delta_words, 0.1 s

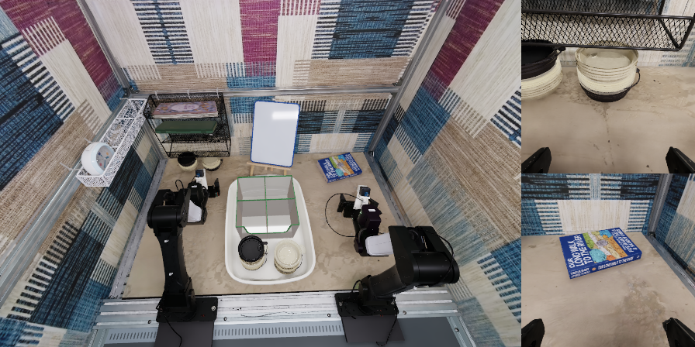R 372 774 515, 14 23 96, 99 -3 -13, 92. L -275 840 662, 1 27 96, 100 -2 0, 92. Camera 891, -2 77 64, 100 2 0

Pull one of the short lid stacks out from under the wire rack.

L left 1 down 2 away 21 tipaway 2 ccw 1 tipleft 1
